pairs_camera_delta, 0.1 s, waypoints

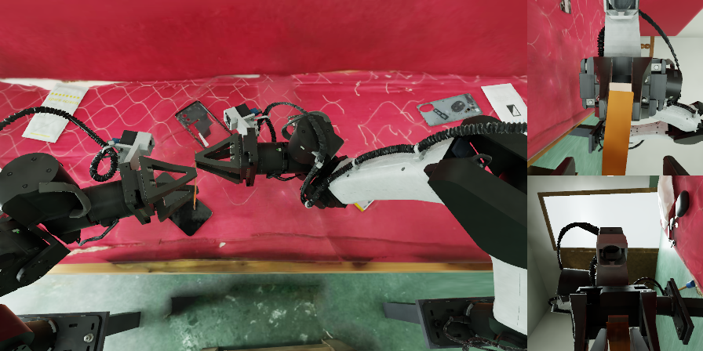R -104 -26 446, -99 4 -14, -11 44 89, 16. L -119 12 425, 92 -23 31, 18 -45 -88, 61. Camera 554, 1 -41 -91

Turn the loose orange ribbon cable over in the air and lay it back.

R: position x=+1 y=-2 z=-4 rotation rx=+0.8 ry=-0.6 rz=+0.4 grip=-6 | L: position x=+0 y=+0 z=+1 rotation rx=+0.2 ry=-0.6 rz=-0.5 grip=-1
